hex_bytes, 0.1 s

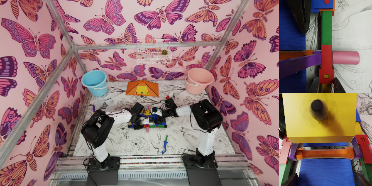R 90 845 427, -82 57 1, 1 1 100, 75. L 10 847 361, 42 91 4, 0 4 -100, 19. Camera 872, -1 78 63, 100 2 0

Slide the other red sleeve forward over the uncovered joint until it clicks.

80080080080080080054F8037FF802800800800D7F
